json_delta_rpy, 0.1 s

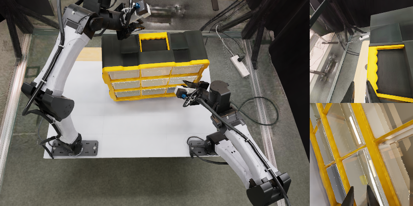R 241 -169 183, 72 55 -42, 63 -28 72, 17. L 384 16 363, 35 -76 -55, -93 -21 -31, 15. Camera -127 1 934, 35 -5 -93, -1 -100 5

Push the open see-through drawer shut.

{"right": {"position": {"x": 0.7, "y": 0.0, "z": -0.1}, "rotation": {"roll": 0.0, "pitch": 0.0, "yaw": -0.2}}, "left": {"position": {"x": 1.7, "y": -1.8, "z": -3.5}, "rotation": {"roll": 0.2, "pitch": 0.4, "yaw": -0.1}, "grip": 0.18}}
